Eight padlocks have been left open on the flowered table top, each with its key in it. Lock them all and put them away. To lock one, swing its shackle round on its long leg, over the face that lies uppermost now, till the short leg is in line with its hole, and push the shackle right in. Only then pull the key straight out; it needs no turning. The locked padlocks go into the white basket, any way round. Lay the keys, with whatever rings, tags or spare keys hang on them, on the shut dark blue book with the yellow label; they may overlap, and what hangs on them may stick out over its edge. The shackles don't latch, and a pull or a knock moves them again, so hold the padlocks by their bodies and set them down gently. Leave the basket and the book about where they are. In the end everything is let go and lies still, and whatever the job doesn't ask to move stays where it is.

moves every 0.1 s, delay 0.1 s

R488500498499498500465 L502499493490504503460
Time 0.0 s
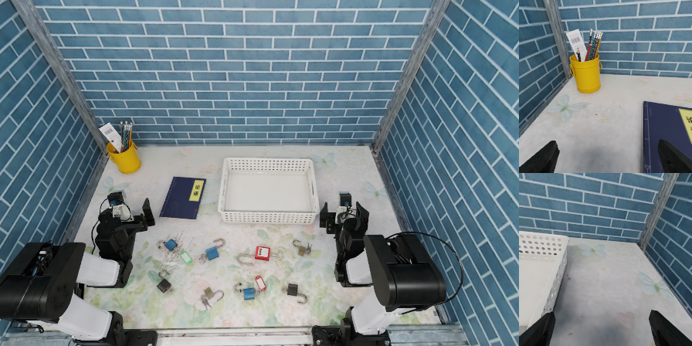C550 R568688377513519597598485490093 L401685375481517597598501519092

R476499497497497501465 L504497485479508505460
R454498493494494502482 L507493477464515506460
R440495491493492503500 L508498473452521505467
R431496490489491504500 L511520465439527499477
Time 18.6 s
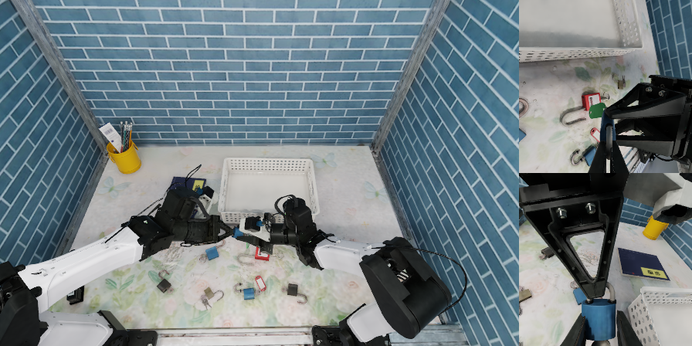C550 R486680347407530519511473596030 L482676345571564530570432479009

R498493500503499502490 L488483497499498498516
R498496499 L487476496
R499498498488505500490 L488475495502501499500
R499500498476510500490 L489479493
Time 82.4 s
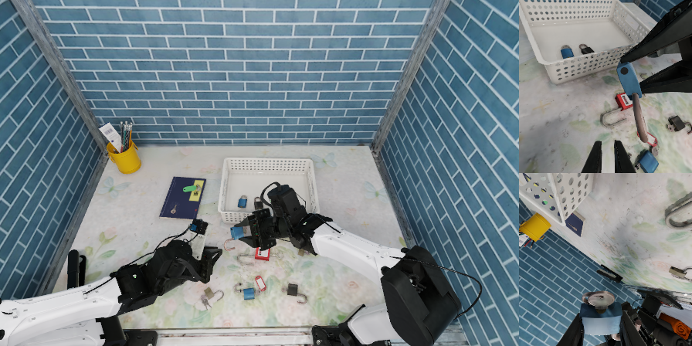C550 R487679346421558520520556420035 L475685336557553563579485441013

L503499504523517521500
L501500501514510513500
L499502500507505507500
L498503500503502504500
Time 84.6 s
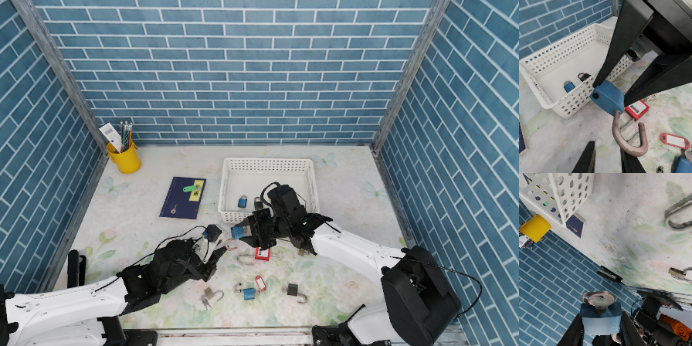C550 R487679346421558521520556420035 L477680338561543567571510430024

L508478505506501491500
L508479504506501491500
L508479503505501492500
L506480502504501493500
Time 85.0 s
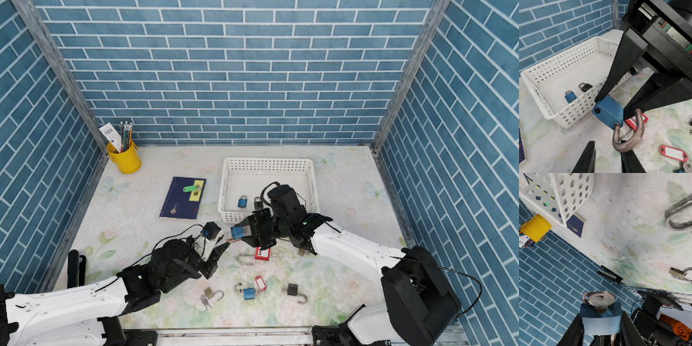C550 R487679346421558521520556420035 L479676339563535569571508430024

L504480500504501493500
L502486499502501496481
L500491497501501498481
L497495497489496489491
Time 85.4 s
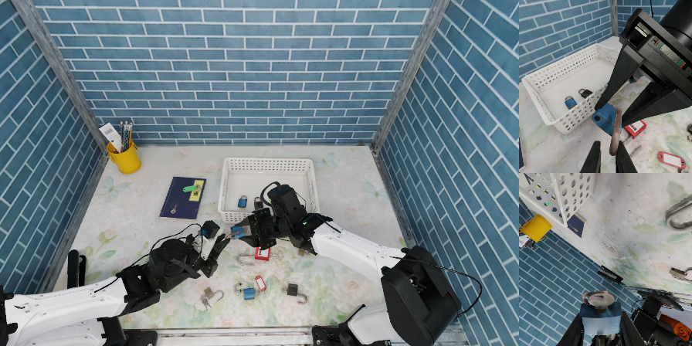C550 R487678347421558521520557420035 L480674339565533569571508430010

R501502499 L494497498478491480500
R501502499 L492497499464485466500
R501502499 L491497502455479456500
R502502501 L494497506454478453500
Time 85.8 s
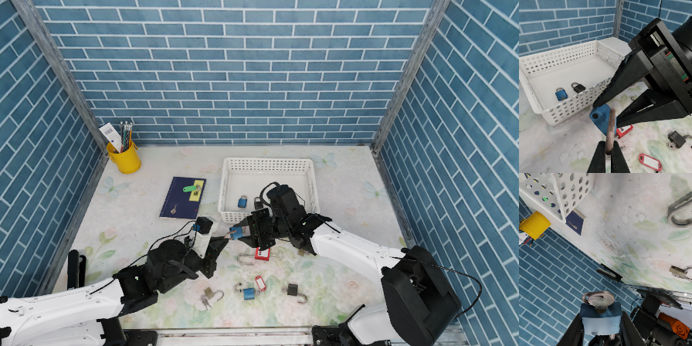C550 R486678346421557520521557421035 L479674338566534567575480437006

R503503502 L497497510457478454500
R503503502 L502497513471484466500
R502503501 L506497515484489477500
R501502499 L508500515494494487500
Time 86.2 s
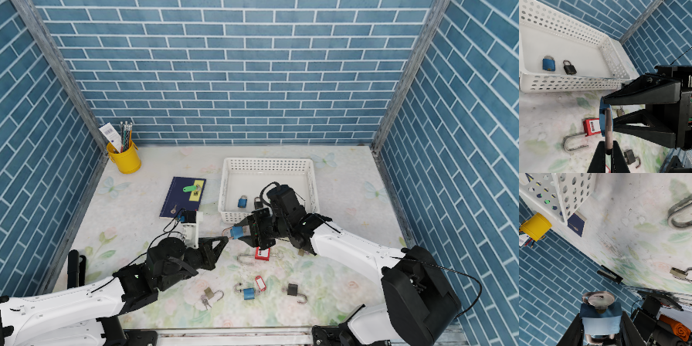C550 R487679347422558522520557421035 L479675339566534567567434466006

R498500497 L507501515499496493500
R496498496499498502490 L504504512499497497500
R496497497499498503490 L500507511498497499500
R495496496499497503490 L492506503496497503525
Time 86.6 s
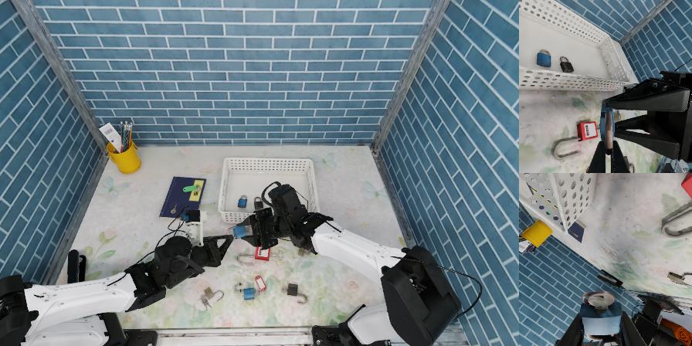C550 R488680348424560523520556420035 L482677342567532567565430469006

R494496495499497503490 L486507495494496506525
R494496496500498503490 L484500491493500507516
R497498501 L487491488493504507500
R500499504509497497490 L489492486492507508490
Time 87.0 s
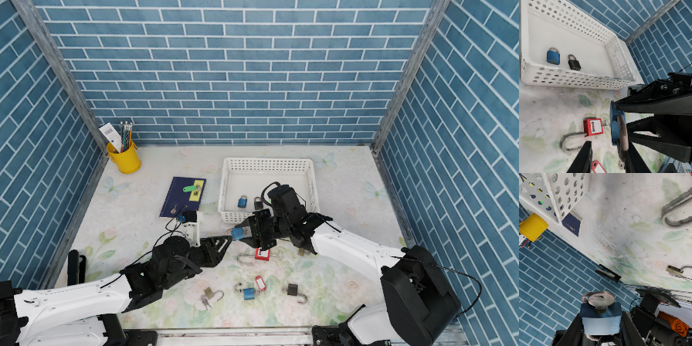C550 R487679346421558519521555419035 L479677341565537567567431473030

R501500504516492493490 L490494485491509510490
R502501504529482486490 L492494492493509510494
R502500504540474481490 L493491500495509509500
R502500505548467477490 L497489505494510509500
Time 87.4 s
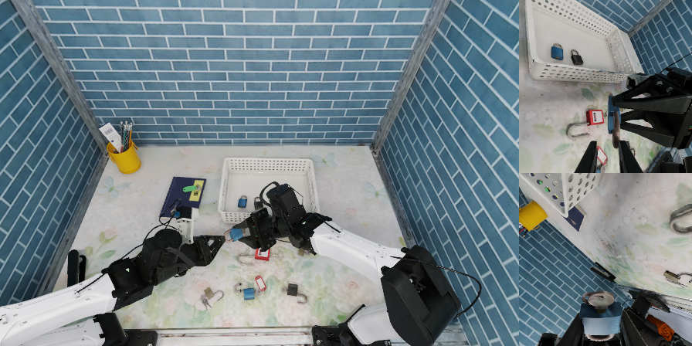C550 R486677345421558519535568436035 L475673339565545562570434474021

R503503505552463474490 L499488505492512509500
R505507504553461471490 L502491504490514510500
R507509504553459470490 L503494503488515510500
R508509504553457469490 L503497501487515509500
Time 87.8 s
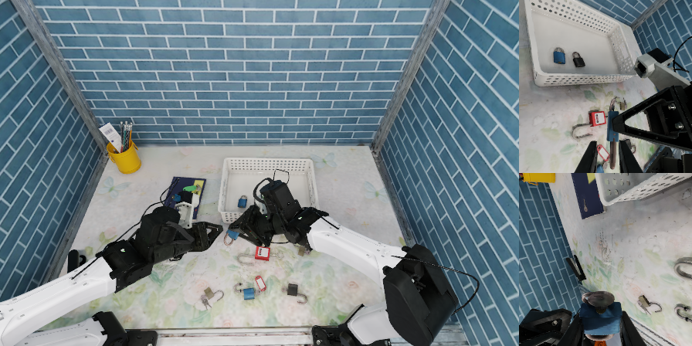C550 R484676345425564520563577492035 L474668345565553554573437474021

R508508505553456469490 L503497501487515507500
R507507504551454469490 L504498500488514505500
R507507504550454469490 L506499501488513504500
R508506504542460473490 L509503498489512503500
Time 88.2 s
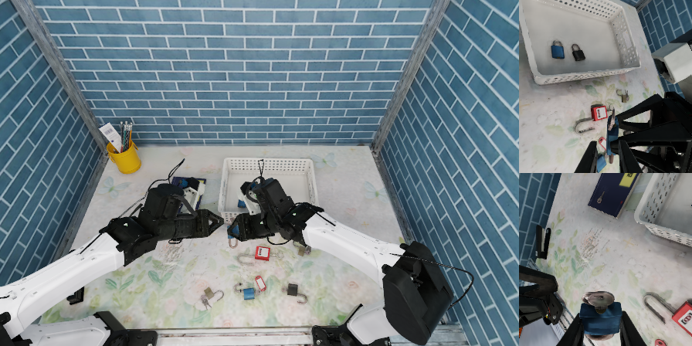C550 R484675346432570521567550555035 L475667349567562542574438474021

R509507504535467476490 L511506497490511502500
R509507504523479482490 L508505494493509501500
R508506504514488487490 L505501494495507500500
R508506504507494491490 L502495495497505499500
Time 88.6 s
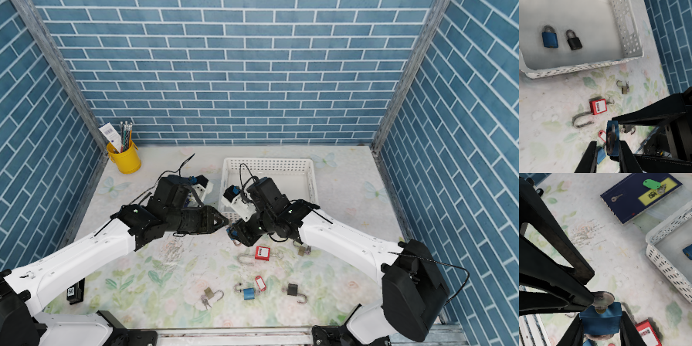C550 R484676346436574522554522581035 L478670348568566533574438474021

R507505504504498493490 L502493497499504499500
R506504504503499494490 L502493498499503499500
R506504504502500495490 L501494498499503499500
R505503504502501496490 L501495498
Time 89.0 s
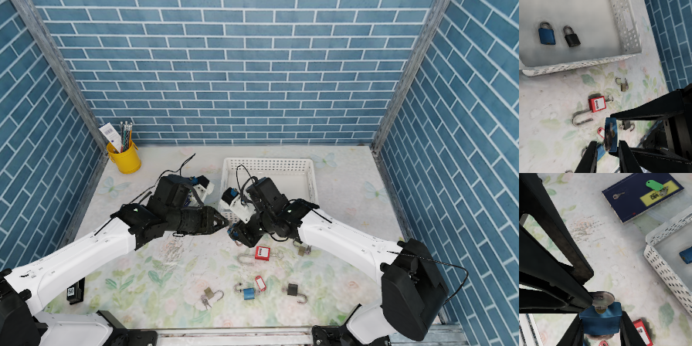C550 R485676346438575522552519583035 L478669348568566531573437473021

R504503503501501497490 L500498498
R503502502 L500501498
hold
hold
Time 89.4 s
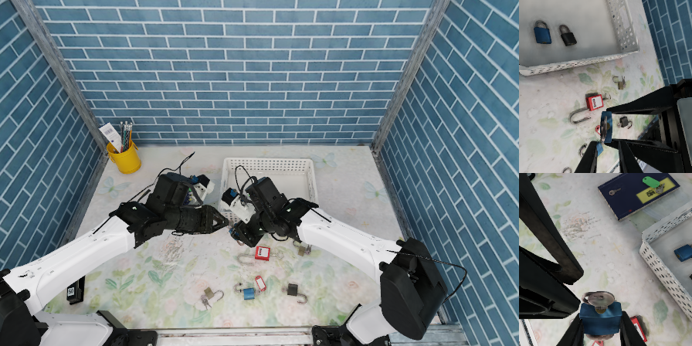C550 R486677347440577523553516583035 L478668347569566529572436472021

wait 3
L504505504500499498500
L508510506500499497500
L510513507
L510516505499498499500
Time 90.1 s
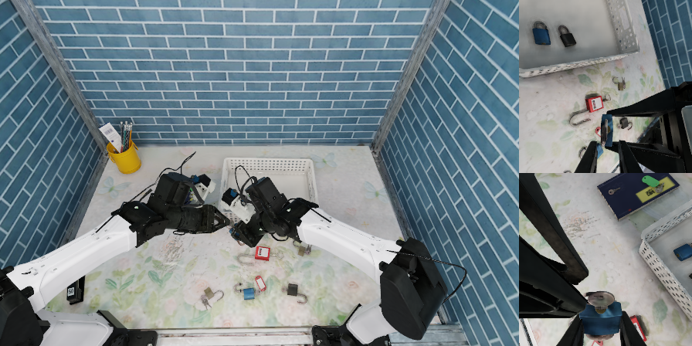C550 R486677347440577523553516583035 L479669349570565530571436472021

L509515502
L509513501
L507508500500499500493
L506505500500500500493
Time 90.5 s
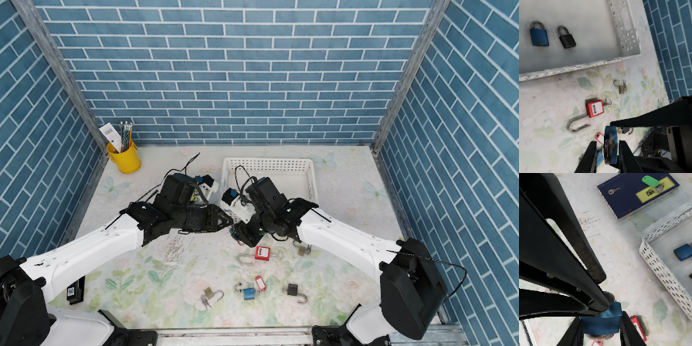C550 R486677347440577523553516583035 L481672351570565530571435473019

L504503500500500500482
L503502500500499500485
L503502500
L502502501
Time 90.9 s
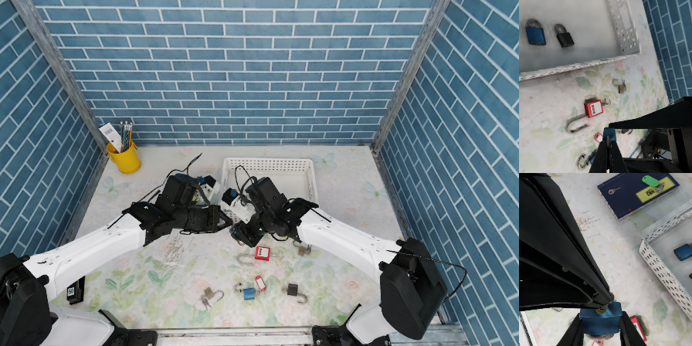C550 R486677347440577523553516583035 L482673350571565529571435473004

L502502501
L502502501
L502502501
L502501501
L501501501
R499498500
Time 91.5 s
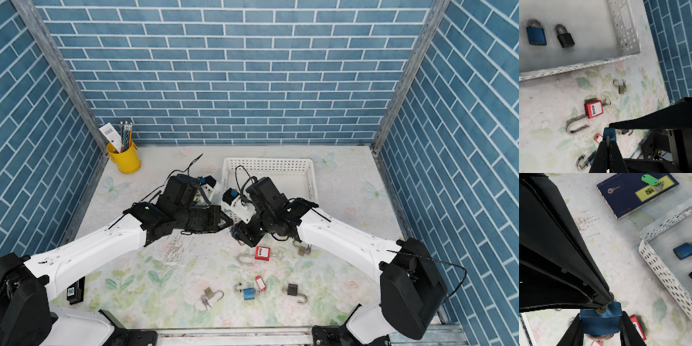C550 R486678347441577524553515583035 L482673351570565530571435473004

R498498500
R498498500
R498498500
R498498500
R498498500
R498498500
R498498500
R498498500
R498498500
R499498500
R499498500
R499498500
R499498500
R498498500
R499498500
R498498500
R498499500
R498499500
R499499500
R499499500
R499499499 L497501498498502501496
R498499499 L494501496497503502496
R499499500 L489496499496503502496
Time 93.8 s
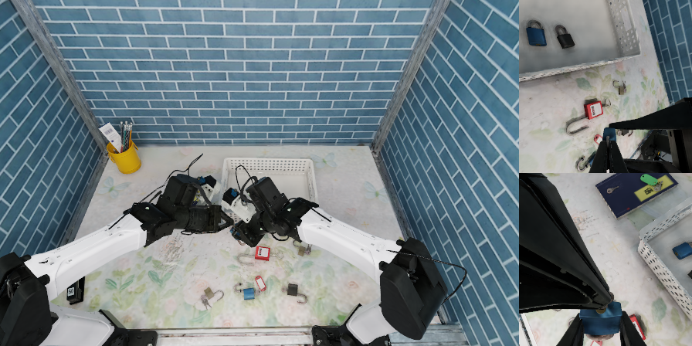C550 R486678347441577524554516583035 L482673351570565530571435473004

L487491500495503502496
L486482507498501501496
R501502499 L486476514501499500496
R504506497498501497490 L487479513
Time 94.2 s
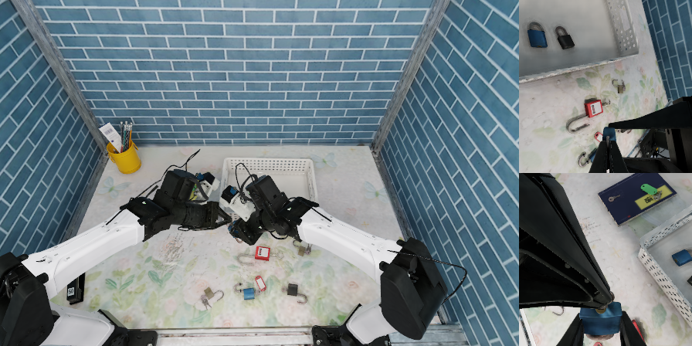C550 R484675348437574525552515584035 L480670352571565528571435472004

R507510494497501496490 L488480512
R508512493496501495490 L490483510
R509513492496501495490 L491484509
R510513493496501495490 L492484510502498499496
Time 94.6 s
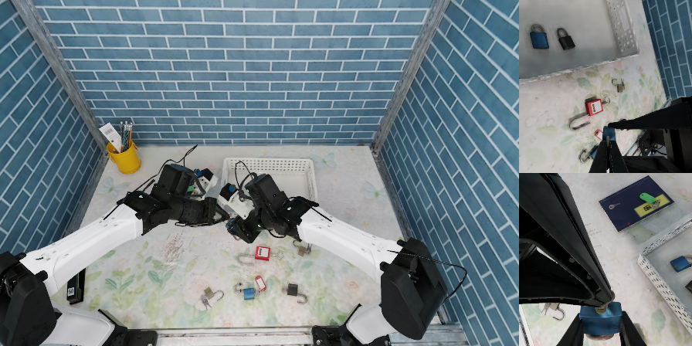C550 R483674349437573526552515584035 L479669353571566526570435472004

R510513494496501495490 L492484510503497499497
R509512495496501495490 L492484511503497499497
R507510496497501496490 L492484510504497499497
R502502501 L495487506503498500496
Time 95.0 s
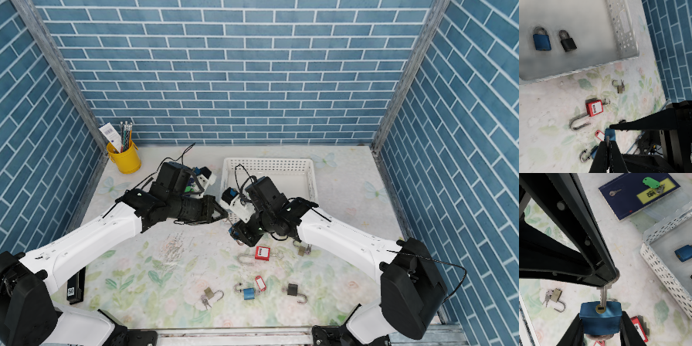C550 R487678345441578521553517583035 L477666356570565529571435474004

R498496506503500502490 L499494498
R496494507504500503490 L500497495
R496494507504500503490 L500499494
R496494507503500502490 L500499495
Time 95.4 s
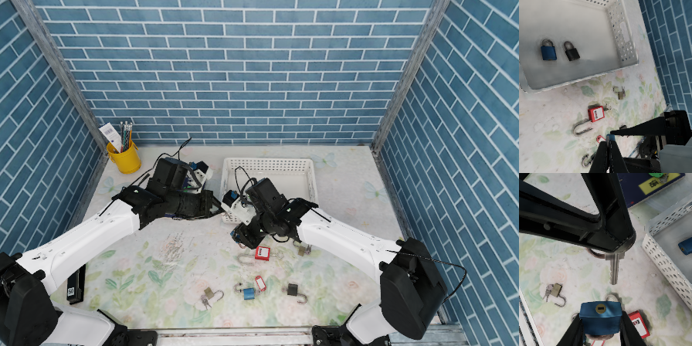C550 R487678345441578521553517583035 L477665356570565530572435474004

R497495506503500502490 L501498496
R498496504 L501499498
R499497503
R500498502
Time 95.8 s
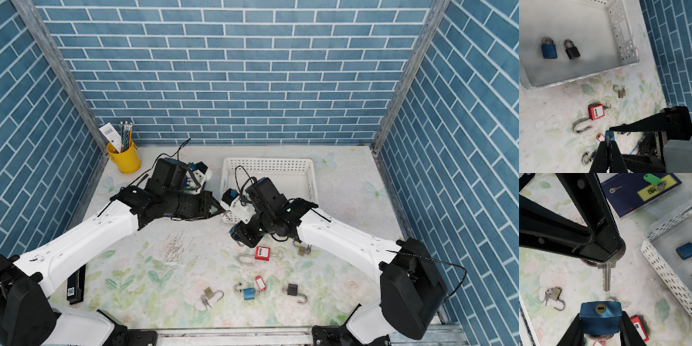C550 R486677346440577523553517583035 L476665356570565530572435473004

hold
hold
hold
R507502510501500496490 L492506506500499500497
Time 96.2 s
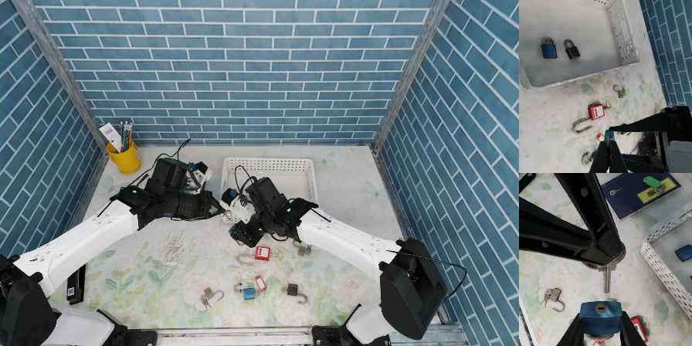C550 R486677346440576523552516584035 L476665356570565530572435473004

R513504520502500493490 L483512513500497501497
R527508540505498484490 L467526525500492504497
R537512555506495476490 L453539535499488507497
R546518565506491466490 L443552540497484510497
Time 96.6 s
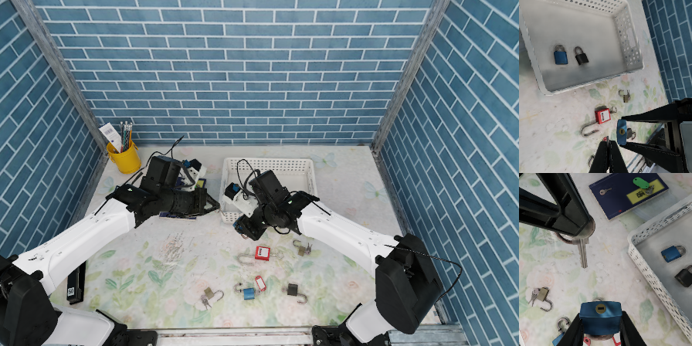C550 R491677357446580527553507584035 L468667362566566536575437478004

R553522565504486458490 L439558544496481512497
R557525561499481454490 L436560544496480513497
R561527556494478452490 L435559543496480513497
R560534545489478455490 L443557541497483512497
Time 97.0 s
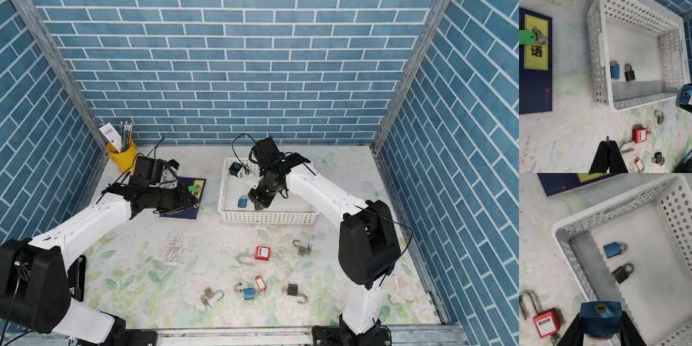C550 R502680384474592530541482590035 L448682375550574545584446497004

R558540534485479459490 L451557538497485511497
R548552514483482466490 L472553532498490508497
R538558501482484471490 L488548528499492506497
R527558489485489479490 L499536522501495504497
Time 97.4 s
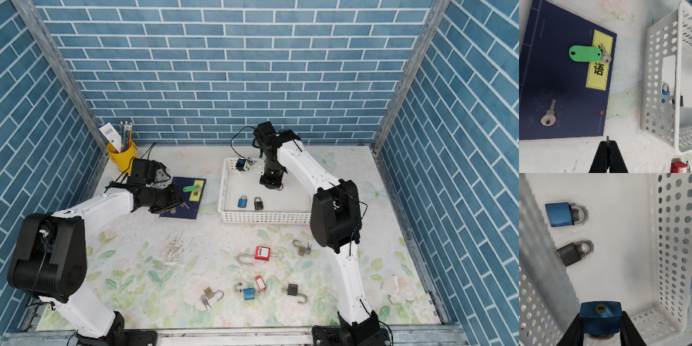C550 R514693398500598521519479596035 L437698384537580547588454510004

R518553488489493487490 L502527519502496502497
R513545489493497492490 L502516513502497501523
R509541491495498494490 L502511509501498500523
R507532493496499495490 L501508505500498500516
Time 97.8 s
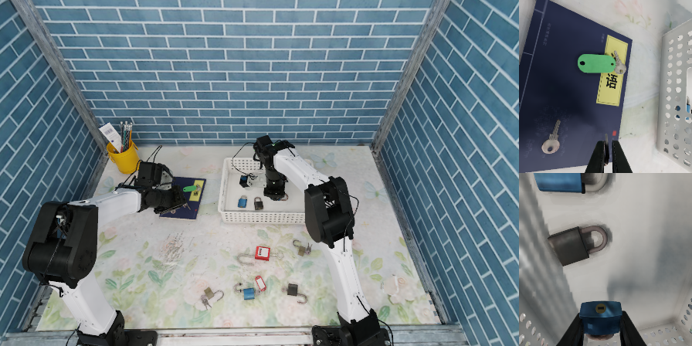C550 R516706397506599515512484598035 L437702388535580549589455510025

R507528494496500495490 L501509503
R507522492495500495514 L501510502
R508520490494500495513 L501511501497498500500
R509520487493500494512 L500510500497498500500
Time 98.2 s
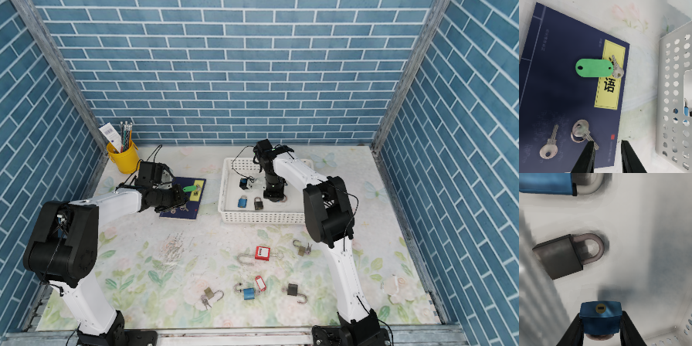C550 R516708399505598518511481598041 L437702389535579550589455510025

R510520485492501494500 L500506500
R511520484491501494500 L500502500
R511519484491501494500
R510518484491501494500
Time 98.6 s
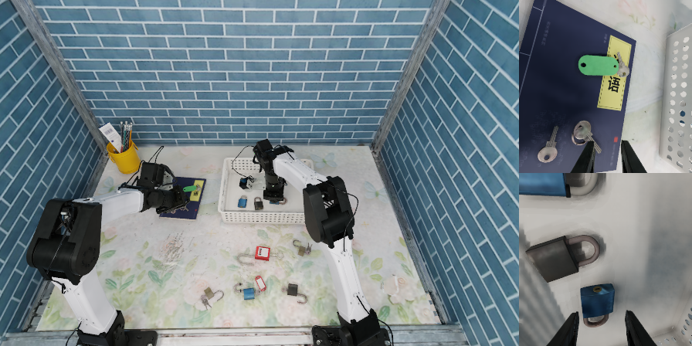C550 R516709399506598519511480597047 L438704389534580549589455512025

R507515486493500496500
R505508490495501497500
R503501496
R502500496
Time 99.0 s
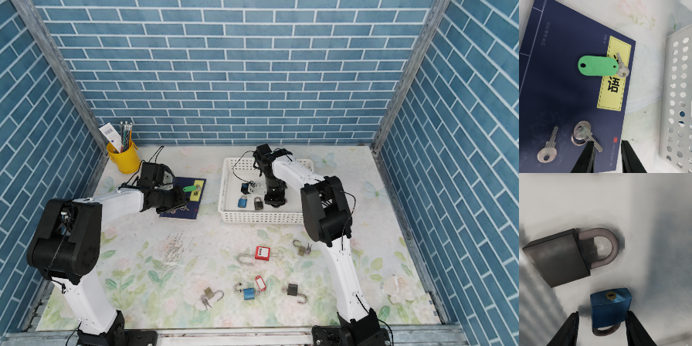C550 R518712397509598515511484598047 L438704389534580549589455512025

R501500496
R501500496
R501500496
R501500497
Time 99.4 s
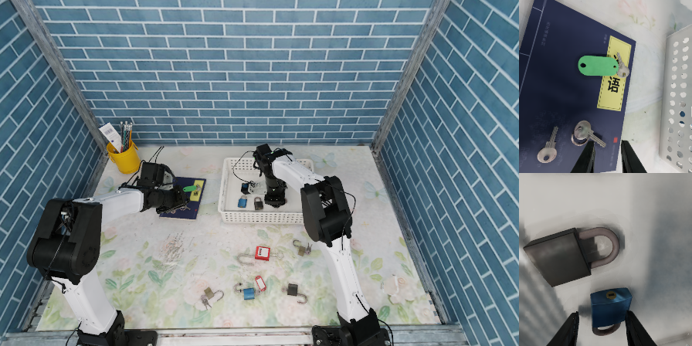C550 R518712397510599514511485598047 L438704389534580549589455512025

R500501498
hold
hold
hold
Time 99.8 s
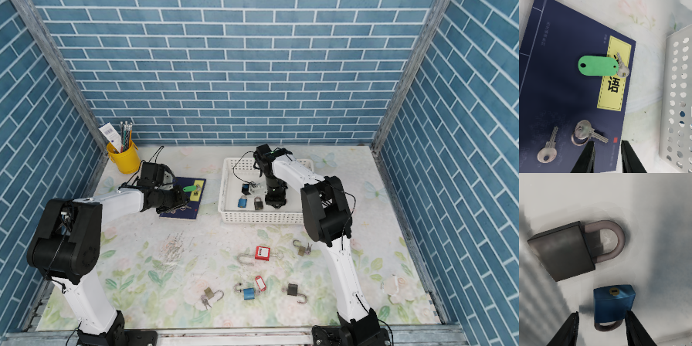C550 R519712396511599513511486598047 L438704389534580549589455512025

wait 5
R499489501 L498489497
R499477501 L496478494
R499453500500499501511 L498464487501503498495
R498430502502498501511 L500450480503505496495
R493420497502495501506 L515442465508513490500
